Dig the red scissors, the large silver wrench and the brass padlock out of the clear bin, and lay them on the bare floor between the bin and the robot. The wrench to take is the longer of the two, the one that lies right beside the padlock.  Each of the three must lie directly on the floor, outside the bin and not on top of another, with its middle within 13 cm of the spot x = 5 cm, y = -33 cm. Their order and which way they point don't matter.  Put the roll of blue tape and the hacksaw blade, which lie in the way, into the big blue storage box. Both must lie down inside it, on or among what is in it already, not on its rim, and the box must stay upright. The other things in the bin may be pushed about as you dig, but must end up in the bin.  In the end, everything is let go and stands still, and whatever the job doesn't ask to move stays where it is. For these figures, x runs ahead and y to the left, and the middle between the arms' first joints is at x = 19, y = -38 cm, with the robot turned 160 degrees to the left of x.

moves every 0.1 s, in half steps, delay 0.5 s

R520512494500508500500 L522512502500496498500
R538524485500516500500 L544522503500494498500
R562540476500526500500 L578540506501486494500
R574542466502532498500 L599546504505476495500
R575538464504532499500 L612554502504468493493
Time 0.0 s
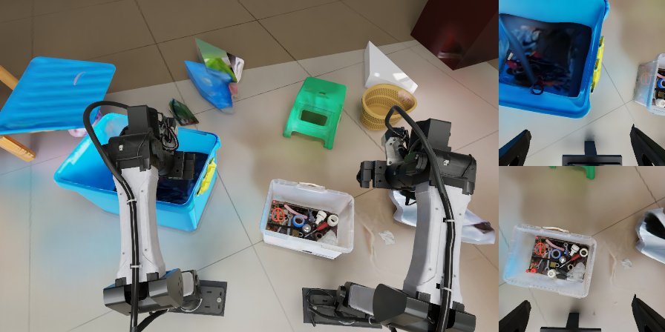C555 R584649338499587549600502498092 L450649342504588548600497498092

R568536467504530499500 L614560503504460491493
R557530473504526499500 L613562509504454491494
R546526477502520498500 L612566510504452491500
R532516484502514498500 L613572517502452492495
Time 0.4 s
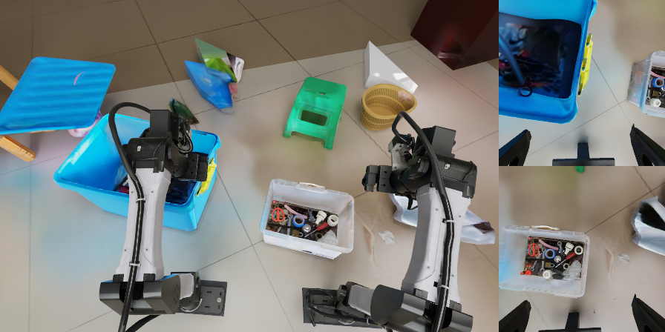C555 R591655336503588547599503487092 L460655343506588546600495496092

R523508486504512499500 L613574517502454492500
R514500493505506497500 L616572520504454491495
R507496493505504497500 L619570518506456491500
R503494496 L623566519508458491495
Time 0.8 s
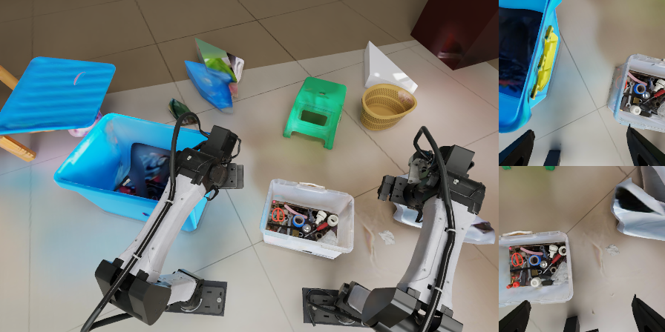C555 R603662331512588546595503470092 L484666344506588548599491505084

R503494496 L629554526511460488500
R503492496 L635548529513460484495
R503492496 L635548529513462484500
R503492496 L631560527511462486495
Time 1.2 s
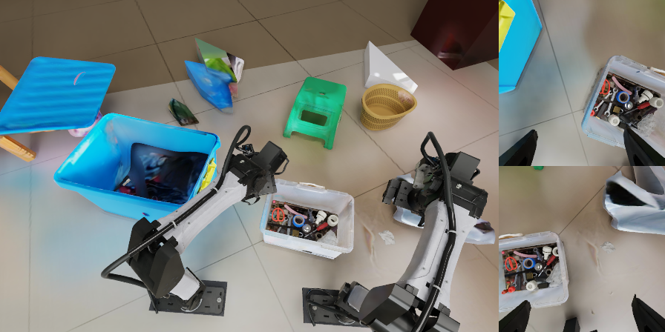C555 R606665330514588545594503465092 L506680345501589546597488521079

R503492496 L627570526509462487500
R503492496 L602592523503462495495
R502494498 L578610518500464500500
L542616513497470504500
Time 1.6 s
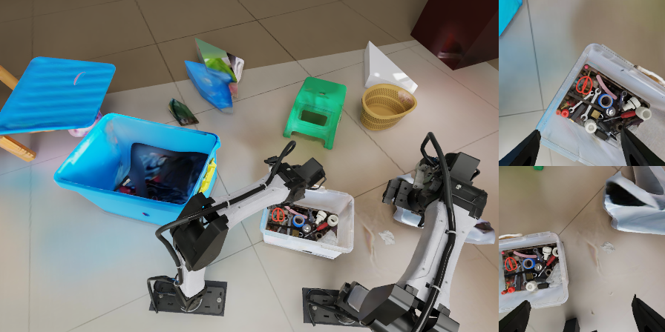C555 R606665330514588545594503465092 L529694347495589545592487536073

L522614511495474505500
L511598508496482507500
L512586511497488505500
L509572508497494505500
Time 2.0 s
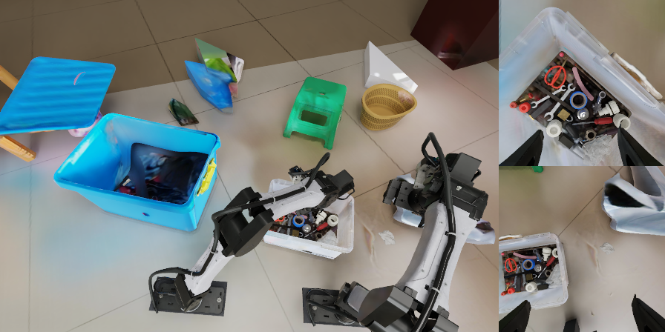C555 R606664329515588546593503464092 L549709350491589544585484551067

L509560508497498504500
L509544506
L511532506500500500500
L513518507
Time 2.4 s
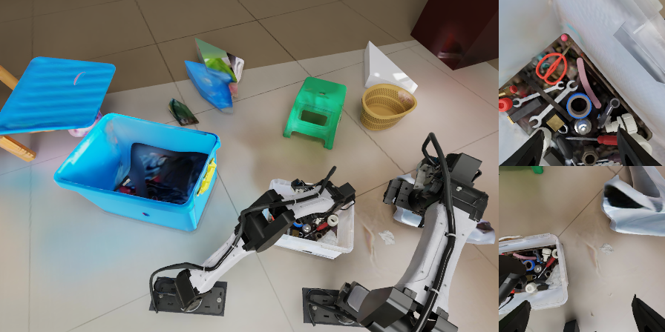C555 R606664329516587546593502464092 L552729350480590538579492561066

L511512506
L511506506
L511504508
L511504508
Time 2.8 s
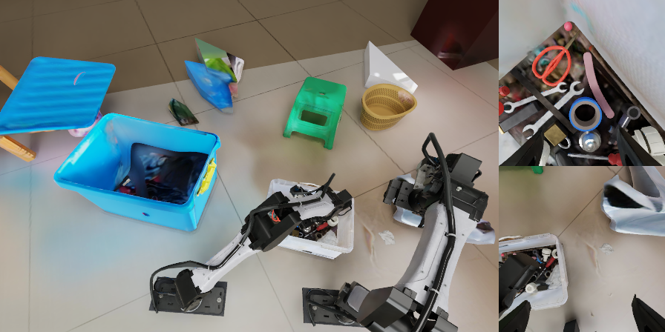C555 R606664329516587546593502464092 L551739350476590535579497562066

L511504508
L511504506
L513504507
L509504506
L507504506
L505504503
L505504503
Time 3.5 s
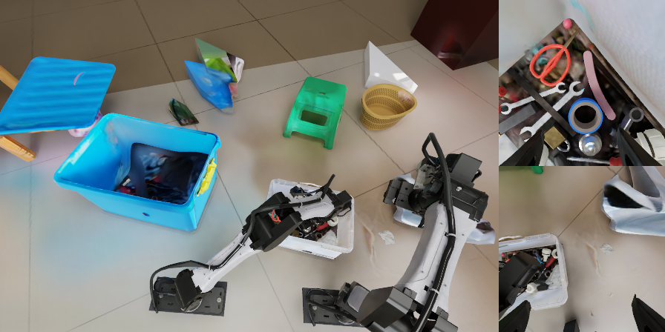C555 R606664329516587546593502464092 L551740350476590535579497562066

L504504503
L504502503
L504502503
L504502503
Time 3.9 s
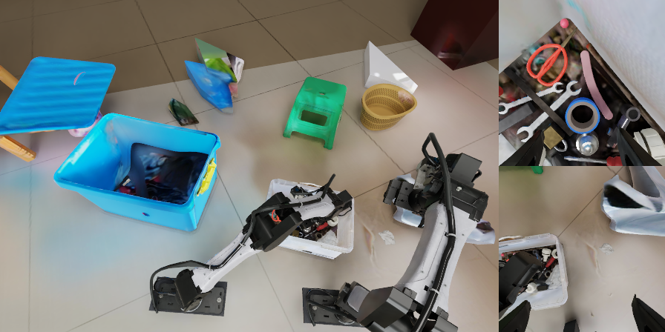C555 R606664329516587546593502464092 L552741350476590535579497562066

L504502503
L504502503
L504502503
L504502503
L504502503
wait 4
L500516500498500502500
L500532500497500504500
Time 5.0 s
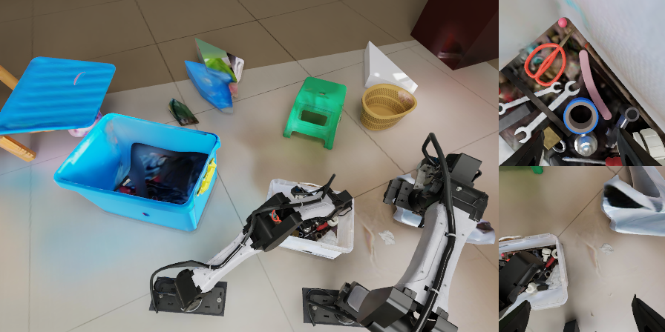C555 R606664329516587546593502464092 L552741350476590535579496562066

L498542498495500505500
L497542495495500505500
L499534496
L500528498
L502522500
L500520498
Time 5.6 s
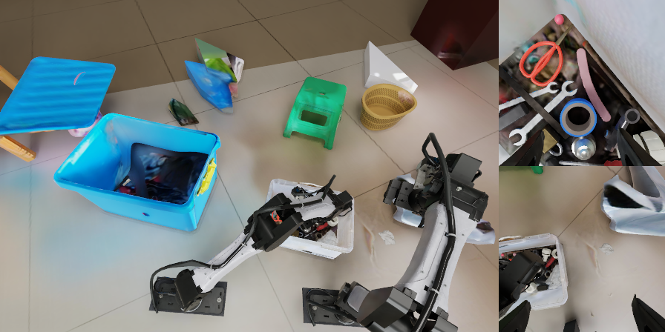C555 R606664329516587546593502464092 L553744351476590535579497562066

L500512498
L500506498
hold
hold
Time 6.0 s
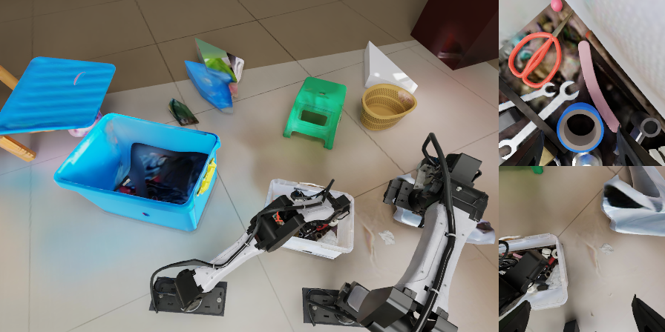C555 R606664329516587546593502464092 L553750350474590534579499562066

hold
L498502498500500500495
L498500498500500500495
L498502498500500500490
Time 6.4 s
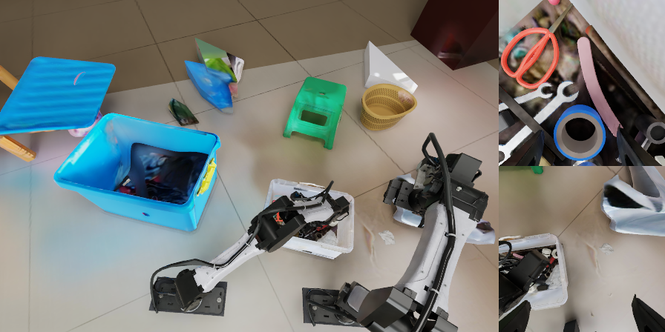C555 R606664329516587546593502464092 L553752350474591534579499562066

L496502497500498502490
L496500497500500502490
L496500499500500500490
L496500499500500500490
L495500497498500502490
L493500494498500502490
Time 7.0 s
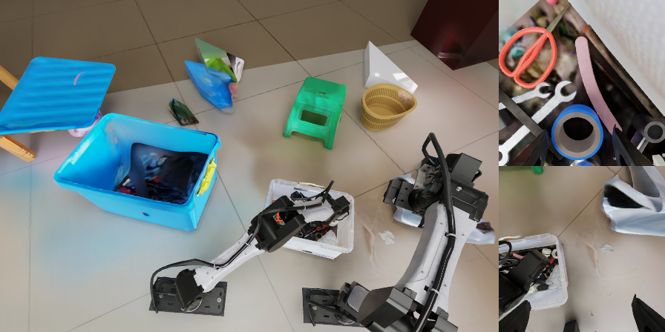C555 R606664329516587546593502464092 L553752351475591534579499562056

L495500495498500502490
L495500495500500502495
L495500495500500502495
L495500497498500502495
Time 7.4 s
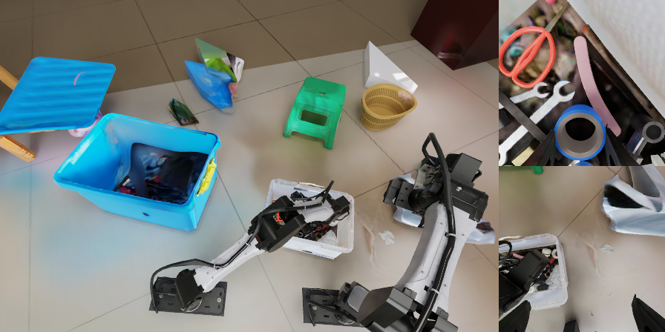C555 R606664329516587546593502464092 L553752351475591534578498562042

L493500496498500502505
L495500497
L495500495
L495500495
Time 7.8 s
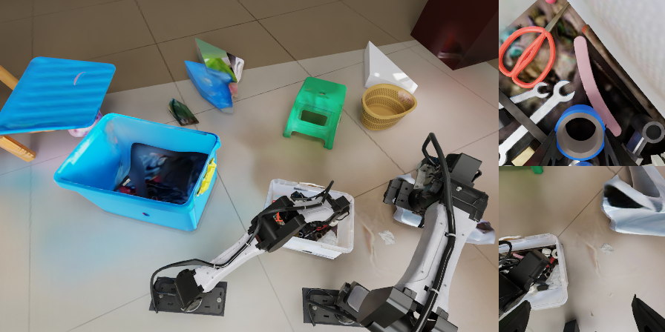C555 R606664329516587546593502464092 L553752351475591534578498562041

L495500495
L495500495
L495500495
L495500495
L495500495
L495500495
L495500497
L495500497
L502476500502500498500
L507454506505500495500
L509422508506500493500
L509392508506500493500
L507354506503500495500
L511332506504498493500
L516308509507496483500
L516296509509492475500
L485296513508486469500
L455304519509480467500
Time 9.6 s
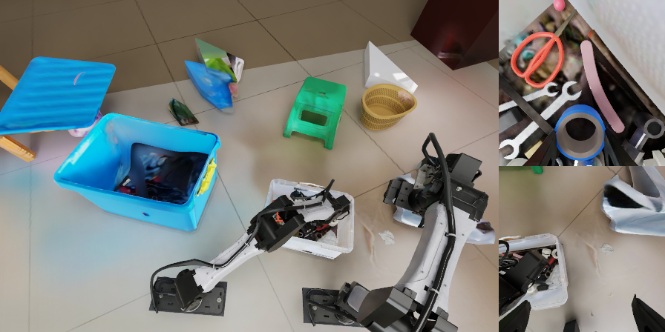C555 R606664329516587546593502464092 L552748350472590532578502562041

R479514502496498501500 L402336521504478472500
R460528506493496503500 L363374521498476481500
R424550511487494503493 L346408516495480487500
R401566517483494505493 L344424515492484488500
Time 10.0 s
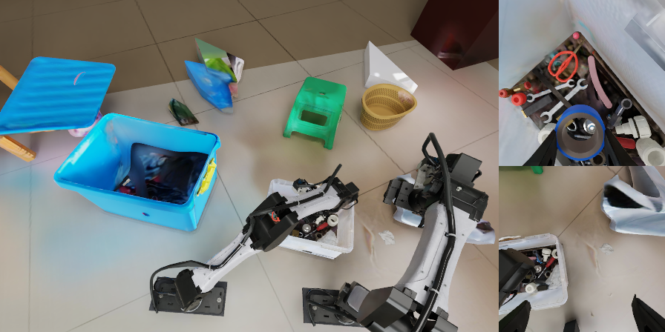C555 R606664329516587546593502464092 L552724349473591531577501563041

R386578518478498506491 L345428511492488490500
R384584517478502506494 L345426509492490488500
R384586517476504505492 L345426507494492489500
R384592517474506505494 L344430505494494491500
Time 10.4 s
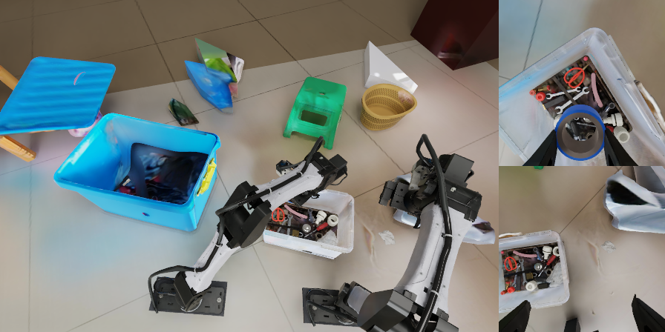C555 R604666329515588545593502465092 L540702352481593530569491571041

R384596517473506505492 L345434501491494492500
R383596515473504505494 L345438499491494492500
R391606513473504505491 L345446501492496490500
R398616512473502505493 L346450504494496489500
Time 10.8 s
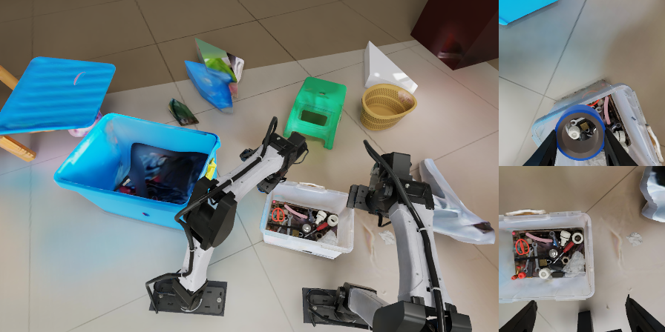C555 R582679333507593536597502475078 L511691358483596523557491581041

R424632503471500502492 L347456508498498487500
R442642494471498504495 L349462510502498488500
R466640485473496503495 L351482509500498488500
R479632482477494503500 L355504509498498487500
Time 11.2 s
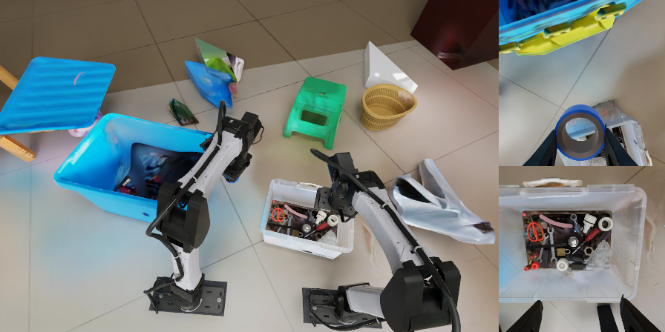C555 R561694337503597524598502478067 L483682361484598515548494588041

R488616479483494503500 L388558508491496484500
R490604480485494503500 L420606504481496482500
R492586480487496502500 L466636497483498482500
R494576480489496502500 L493652486485500485500
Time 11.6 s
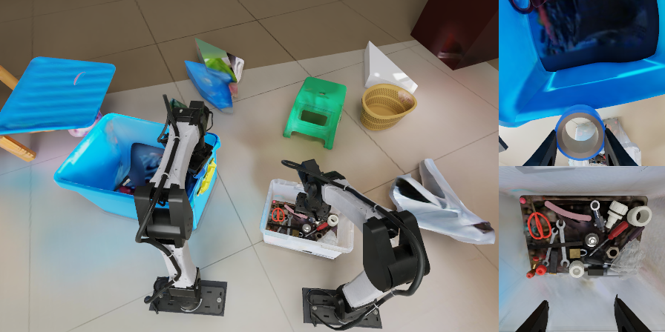C555 R550715341503599512598500478057 L455679363488599510538495592041

R496558481492496500500 L506636481488502489500
R496546481492496500500 L506622479491502492500
R495530483492496500500 L504602480493502494500
R495520485492496500500 L502590478493502496500
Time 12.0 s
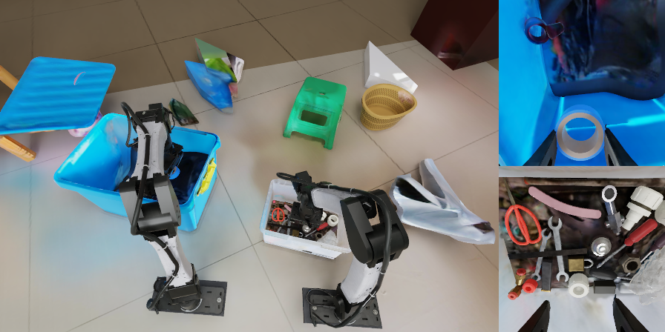C555 R549733340501600507598500478056 L435689366493600506530497595041

R495516487492496500500 L502572480495502497500
R495514487492496500500 L502560480
R495514487494496501500 L502544480
R494514489494496501500 L502536482
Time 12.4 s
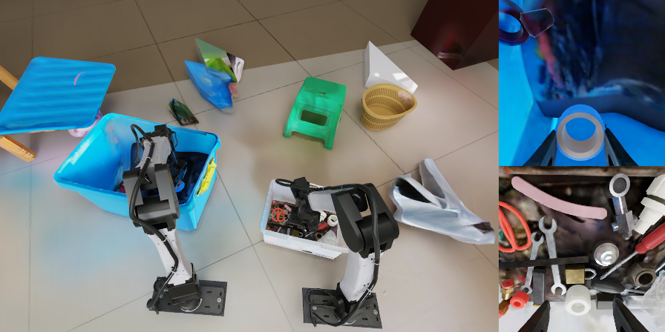C555 R549741340501600507598500478055 L435712367498600502530498595041

R495514487494496501500 L502524482
R495514487494494501500 L501516484
R495514487494496501500 L501510484
R495514487494496501500 L501508486
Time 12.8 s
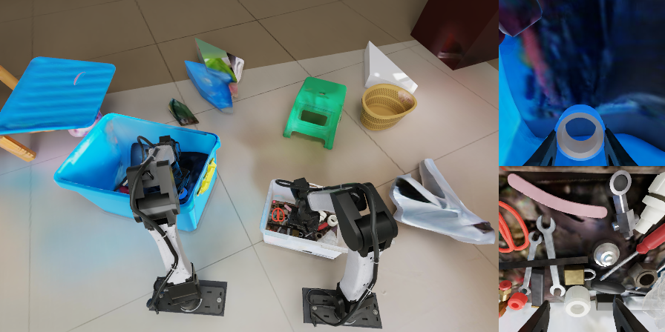C555 R549741340501600506598500478055 L435723366498600502530499595041

R495514487494496501500 L501508484
R495514487494496501500 L501508486
R495514487494496501500 L501508484
R494512489494496501500 L501508486
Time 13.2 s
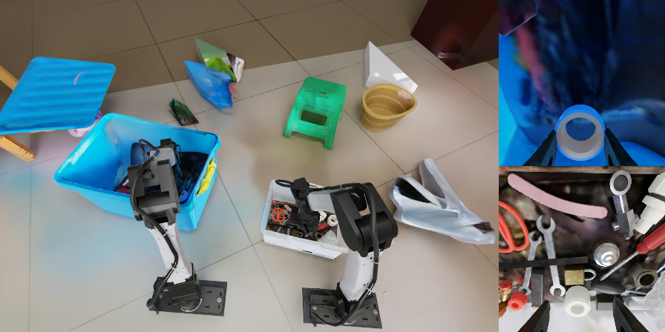C555 R549741340501600506598500478055 L435726366498600501530499595041

R494508491496496501500 L501508484
R495502495 L501508486
R495500497 L501508486
R496500497 L501508486
R496500497 L501508486
R496500497 L501508486
R496500497 L500506488
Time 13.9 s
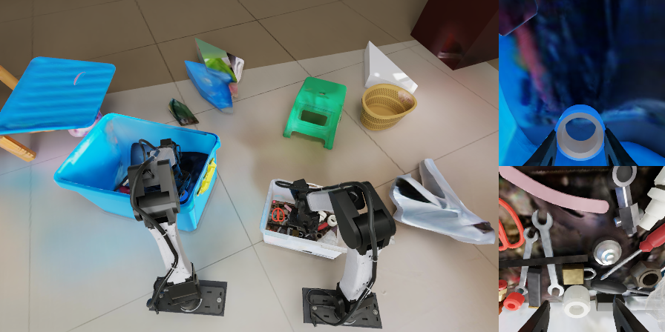C555 R548743338501600504598500479055 L435726366498600501530499595041

R496500497 L498502491
R496500497 L499500496
hold
hold
hold
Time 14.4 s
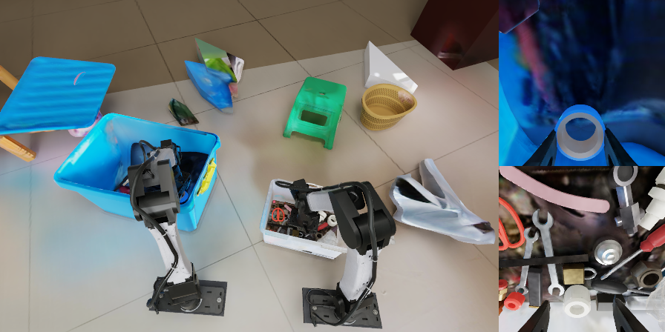C555 R548743338501600504598500479055 L435727365498600500531500595041

hold
hold
hold
L500496502
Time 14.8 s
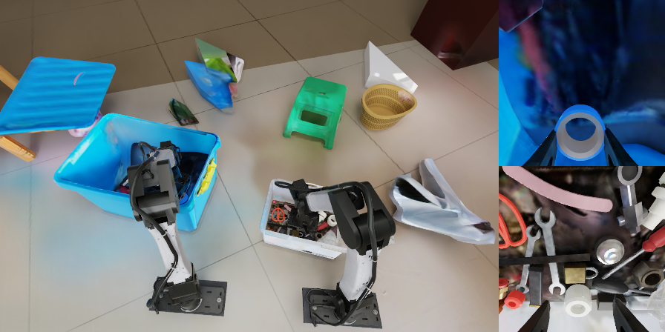C555 R548743338501600504598500480055 L435727364499600499531501595041

L500496502
L498496502
R500518502 L498496502500498500518
R502536502 L500496502500498500518
R502544502 L500496502502498500511
R502542498 L500496502
R502534500
R502532500 L500496502
R502526500 L500496502
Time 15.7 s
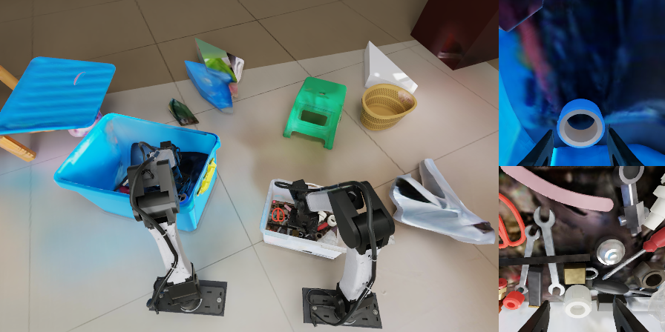C555 R548744338501600504598500480055 L435727364499600499531501595052

R502524500 L500496502
R502514500 L500496502
R502508500 L500496502
R502504500 L500496502
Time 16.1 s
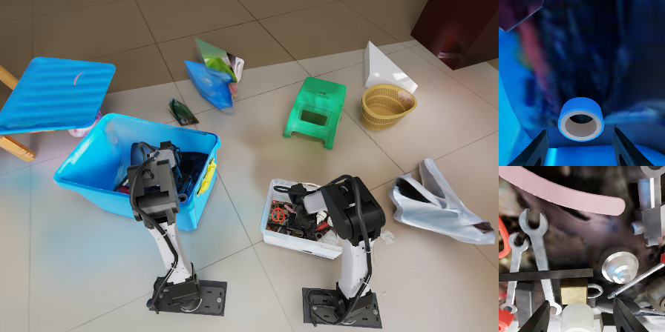C555 R548751338501600503598500480055 L435727364499600499531501595058

R502504500 L500496502
R502506500 L500496502
R502506500 L500496502
R502504500 L500496502
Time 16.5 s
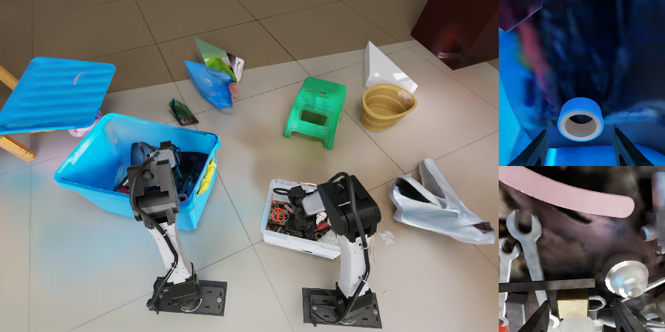C555 R548754338501600503598500480055 L435727364499600499531501595058

R502504500 L500496502
R502504500 L500496502
R502504500 L500496502
R502504500 L500496502
R502504500 L500496502
R502504500 L500496502
R502502500500500500493 L500496502
R502500500500500500493 L500496502
R500500500500500502486 L500496502
R500500500500500502486 L500496502
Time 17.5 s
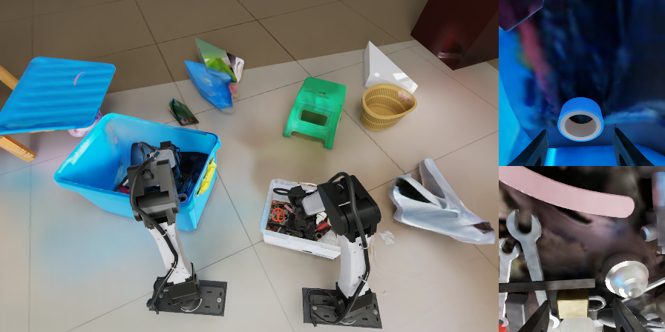C555 R548754338501600503598500480055 L435727364499600499530501595058

R500500500500500502486
R500500500500500502493
R500500500500500502493
R500500500500500502493
